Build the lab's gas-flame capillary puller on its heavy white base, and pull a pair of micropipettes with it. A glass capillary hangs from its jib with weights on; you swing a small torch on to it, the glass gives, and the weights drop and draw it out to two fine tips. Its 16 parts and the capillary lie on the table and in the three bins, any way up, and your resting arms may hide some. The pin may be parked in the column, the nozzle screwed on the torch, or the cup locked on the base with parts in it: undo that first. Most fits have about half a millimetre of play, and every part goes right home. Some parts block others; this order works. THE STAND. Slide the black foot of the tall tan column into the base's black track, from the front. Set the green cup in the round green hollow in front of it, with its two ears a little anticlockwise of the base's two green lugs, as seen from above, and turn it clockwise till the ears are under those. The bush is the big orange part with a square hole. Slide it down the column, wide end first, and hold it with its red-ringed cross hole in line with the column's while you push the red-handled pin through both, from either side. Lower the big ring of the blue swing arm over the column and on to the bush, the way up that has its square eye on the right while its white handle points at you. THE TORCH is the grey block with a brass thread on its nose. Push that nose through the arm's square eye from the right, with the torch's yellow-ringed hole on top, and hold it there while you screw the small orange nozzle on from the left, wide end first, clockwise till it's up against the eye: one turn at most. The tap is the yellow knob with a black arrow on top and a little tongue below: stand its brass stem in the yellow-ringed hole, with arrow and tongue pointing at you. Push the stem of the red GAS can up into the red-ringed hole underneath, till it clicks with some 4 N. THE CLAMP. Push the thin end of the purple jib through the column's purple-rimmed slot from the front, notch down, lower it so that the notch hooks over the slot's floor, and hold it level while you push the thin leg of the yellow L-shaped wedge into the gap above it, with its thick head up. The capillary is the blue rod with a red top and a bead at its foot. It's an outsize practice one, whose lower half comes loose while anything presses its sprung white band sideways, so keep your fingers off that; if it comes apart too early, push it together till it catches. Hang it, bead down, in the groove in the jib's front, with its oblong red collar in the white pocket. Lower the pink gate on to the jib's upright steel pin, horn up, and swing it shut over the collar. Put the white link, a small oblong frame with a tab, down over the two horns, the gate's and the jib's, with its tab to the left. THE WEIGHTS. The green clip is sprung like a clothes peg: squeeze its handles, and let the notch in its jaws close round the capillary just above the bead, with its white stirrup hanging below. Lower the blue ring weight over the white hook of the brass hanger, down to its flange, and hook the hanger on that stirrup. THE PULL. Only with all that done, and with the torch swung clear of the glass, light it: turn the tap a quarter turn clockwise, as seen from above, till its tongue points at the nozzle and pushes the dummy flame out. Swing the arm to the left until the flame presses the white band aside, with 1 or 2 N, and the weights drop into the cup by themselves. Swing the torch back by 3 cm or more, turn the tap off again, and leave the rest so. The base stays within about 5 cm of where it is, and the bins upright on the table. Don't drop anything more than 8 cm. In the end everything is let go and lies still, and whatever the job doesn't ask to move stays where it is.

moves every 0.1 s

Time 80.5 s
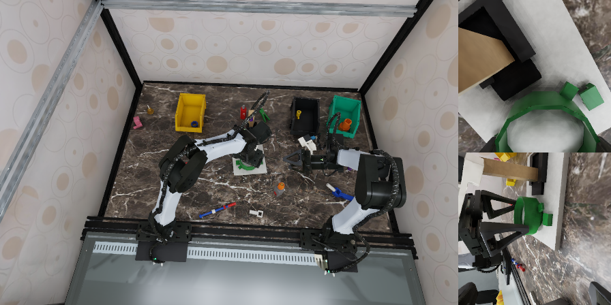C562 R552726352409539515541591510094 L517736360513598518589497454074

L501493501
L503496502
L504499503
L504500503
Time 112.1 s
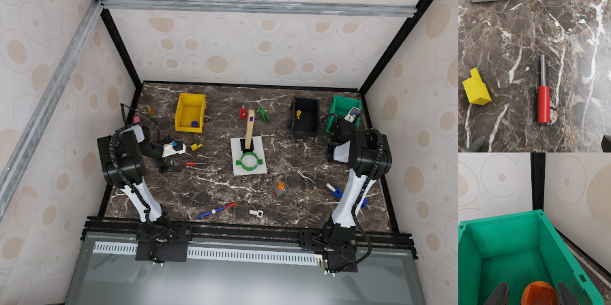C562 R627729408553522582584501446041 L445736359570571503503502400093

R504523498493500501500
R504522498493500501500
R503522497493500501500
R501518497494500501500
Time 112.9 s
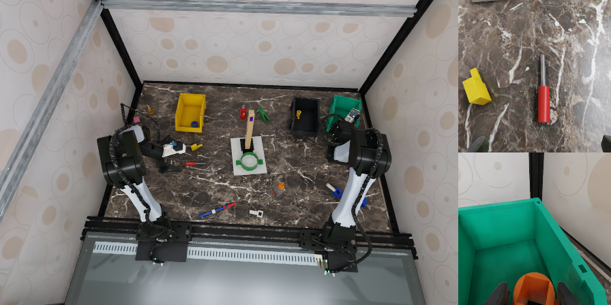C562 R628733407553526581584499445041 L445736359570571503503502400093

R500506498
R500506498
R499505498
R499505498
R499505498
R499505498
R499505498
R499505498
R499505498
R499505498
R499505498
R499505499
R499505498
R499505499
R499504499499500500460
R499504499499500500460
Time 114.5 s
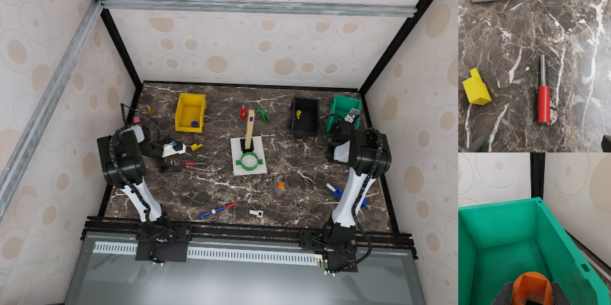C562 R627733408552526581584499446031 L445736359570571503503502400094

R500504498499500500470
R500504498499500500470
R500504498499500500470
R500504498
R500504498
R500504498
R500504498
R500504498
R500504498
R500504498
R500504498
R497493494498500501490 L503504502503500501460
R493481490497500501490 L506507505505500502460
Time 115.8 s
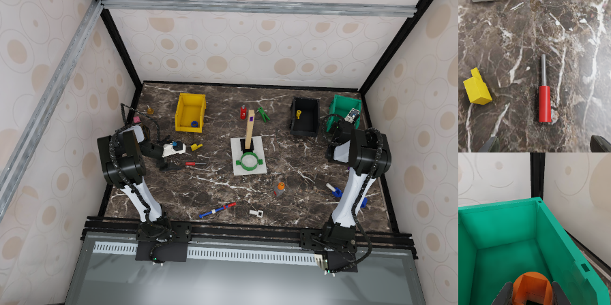C562 R627733407552527581584499446031 L445737360570571504503503400065

R491469487 L508509504505500502462
R492460488501501500490 L509507502505500501482
R493452493506501500490 L506504503504500501491
R495448499510501499490 L504502503504499501500
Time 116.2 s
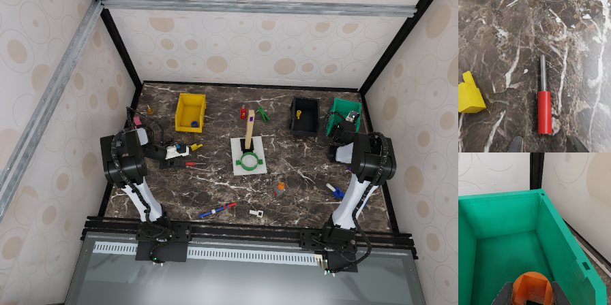C562 R625733401551537578585494447031 L447740359569572505502505400037

R499449503513501499490 L505501503504500500500
R501449507515502498490 L507503501503500500500
R501450509516502498490 L508503501503500500500
R502450509517502498490 L509504501
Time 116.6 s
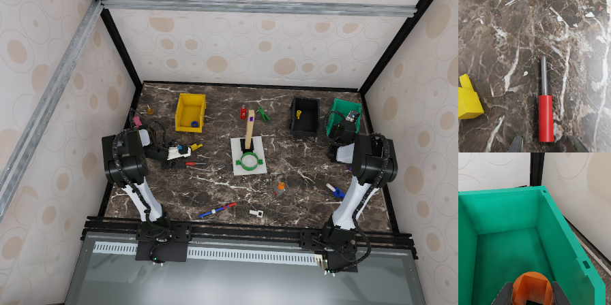C562 R624733400551539577585493448031 L449742359569572505502506400037

R502449510517502498490 L508504502503499500500
R502449510517502498490 L508504504503499500500
R502451509517502498490 L506501504503499500500
R501459508515501498490 L506502503
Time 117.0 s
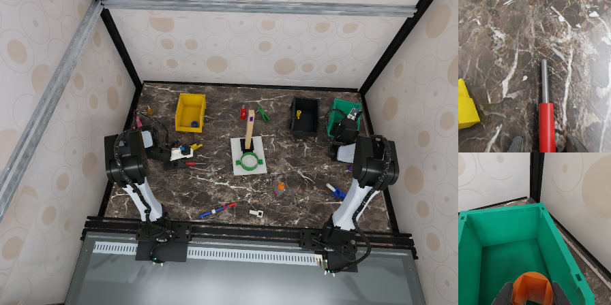C562 R625726401552534579584495447031 L451743360569573506502507400037

R502471507512501499490 L506503501
R501483505508501500490 L508504499501500499500
R501491504505500500490 L508504499
R500494503503500500490 L506502500
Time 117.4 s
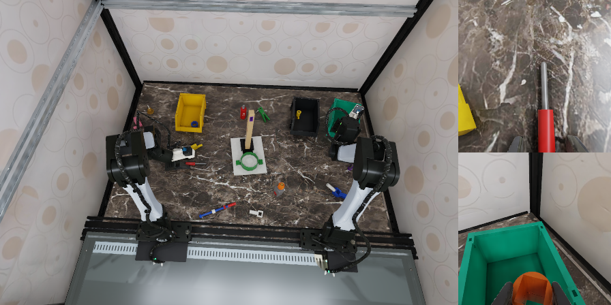C562 R625721402553527580584498446031 L452744359568573506502507400037

R500496502 L504502500
R500499502 L503501500
L503501500
L503501499
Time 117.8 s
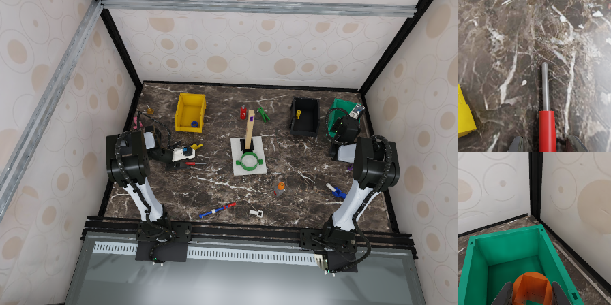C562 R625720403553526581584499445031 L452745360568573507502507400037

L503500499
L503500499
L503499500
L502499501
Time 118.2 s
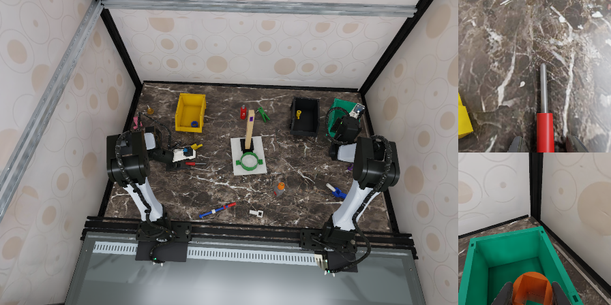C562 R625720403553526581584499445031 L453745359569572507502507400037

R500502500 L501499501
R500502500
R500502500
R500502500
R499502499
R500502499
R499503499
R500502499
R500502499
R500502500
R500502499
R499502499
R499502500
R499502500
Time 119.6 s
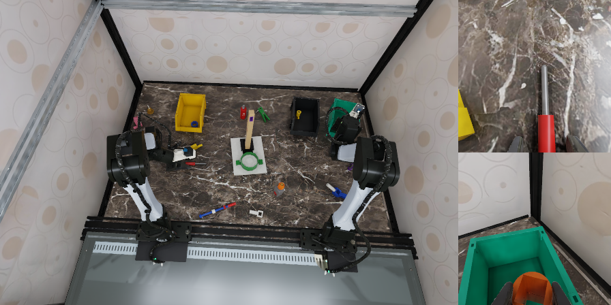C562 R625720403553526581584499445031 L453745359569572507502508400037

hold
hold
L500499500500500500463
L500500500500500500463
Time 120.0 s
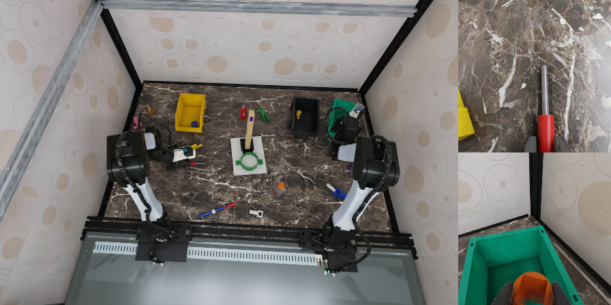C562 R625720403553526581584499445031 L453745359569572507502508400014

L500499500500500500484
L500500500500500500488
L500500500500500500489
L500500500500500500488
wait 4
R493489487497500500490 L501476496498500499490
R485476474495501501490 L502452492496500498490
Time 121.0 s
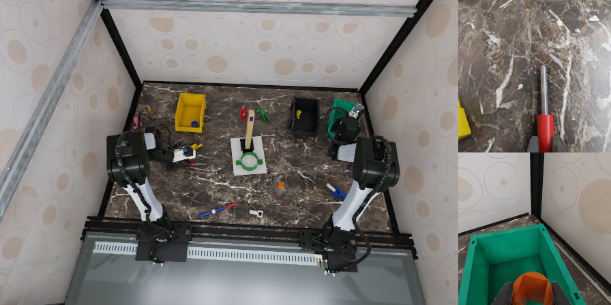C562 R624720402552528581584498446031 L453743358569572505502505400012

R475467472496499500490 L504447498500500497490
R471463477499498500490 L506453504506500497490
R471474482498498500490 L508469503506500496490
R471488481495498501490 L509477503506501496490
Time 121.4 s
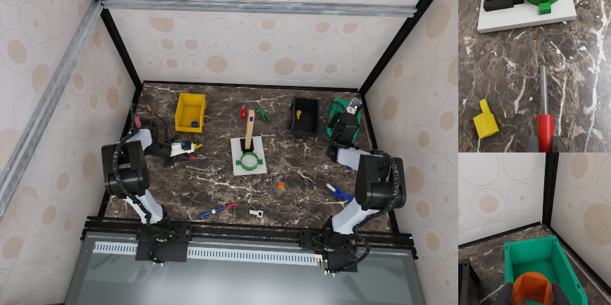C562 R612705397547526584587498452031 L455730359571570509502510401012

R471491480494498500490 L510476506508501496490
R472487481496498500490 L510474509509500497490
R467479481497497500490 L515462512516501495490
R461474480497496500490 L521452516521502493490
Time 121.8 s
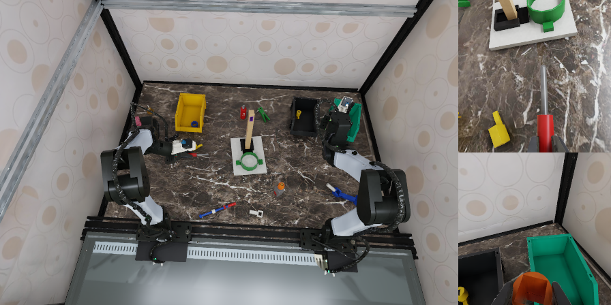C562 R599698394541527587591497459031 L458723360574566514501519402013

R457470479497495500490 L526443517526502491490
R456465481498495499490 L528441516527502490490
R458461483499496499490 L527441516527502490490
R458461484499496499490 L527442515526502490490
